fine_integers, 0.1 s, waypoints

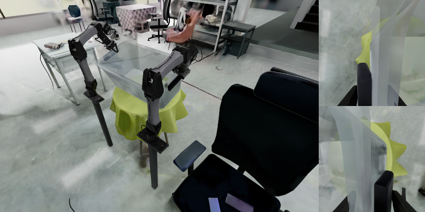R 346 -279 300, 40 45 -80, 14 -89 -43, 55. L 322 382 297, 48 -20 -86, -2 -98 22, 44. Camera -433 -795 820, 57 50 -65, 66 -75 0
34615,-27868,30011,-26027,-510,-5996,5476,32189,38216,29687,28314,551,7216,4378

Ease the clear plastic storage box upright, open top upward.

37951,-27091,28824,-25885,110,-3896,1956,35796,38223,28488,28459,877,5160,2024
